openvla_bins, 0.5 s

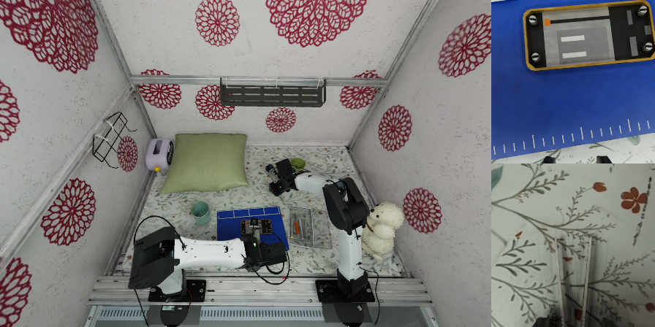R 142 127 1025, -29 27 92, 81 -43 39, 34. L 26 320 770, 3 19 98, 100 5 -4, 28. Camera 868, 2 -66 -75

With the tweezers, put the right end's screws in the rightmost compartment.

128 129 128 126 129 127 26 128 128 128 128 128 128 78
